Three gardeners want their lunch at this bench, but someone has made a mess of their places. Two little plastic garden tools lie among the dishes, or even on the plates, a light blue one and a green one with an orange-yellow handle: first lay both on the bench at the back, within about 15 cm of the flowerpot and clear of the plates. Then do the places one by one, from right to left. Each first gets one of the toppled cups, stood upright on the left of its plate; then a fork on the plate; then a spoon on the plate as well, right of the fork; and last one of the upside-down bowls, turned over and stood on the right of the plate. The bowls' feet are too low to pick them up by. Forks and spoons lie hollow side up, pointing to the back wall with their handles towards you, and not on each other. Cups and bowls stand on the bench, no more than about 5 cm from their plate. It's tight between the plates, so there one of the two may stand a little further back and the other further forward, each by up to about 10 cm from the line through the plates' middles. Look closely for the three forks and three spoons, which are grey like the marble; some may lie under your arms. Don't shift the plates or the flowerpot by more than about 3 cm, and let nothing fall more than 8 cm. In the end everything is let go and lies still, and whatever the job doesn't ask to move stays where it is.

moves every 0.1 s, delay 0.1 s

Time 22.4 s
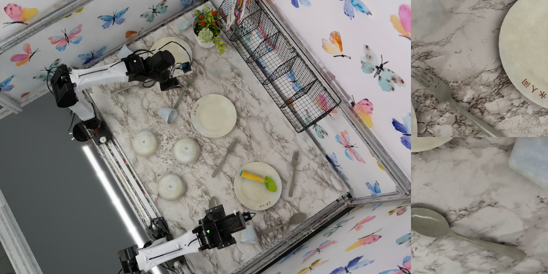C575 R515816253521597509535501406093 L475816391558580512517503402043

L527475480504500487500
L531478474504501487500
L527476479503501487500
L527476480502501486500
L528476479502501485500
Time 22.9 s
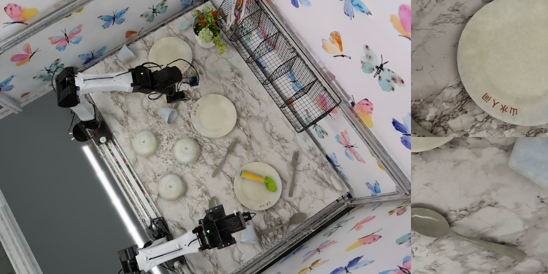C575 R515816253521597509535501406093 L482818380560579510512503401043

L532478472502502485500
L527477476502502486500
L525479477501501486500
L526479477500501484500
L528482470500502484500
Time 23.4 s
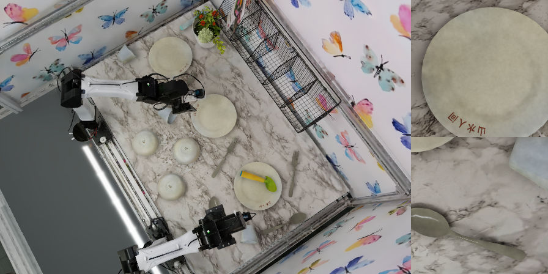C575 R515816253521597509535501406093 L489820369564576507507503400043

L524481476500502486500
L524482475499503485500
L525482475499503484500
L528485469498505483500
L524482474498504485500
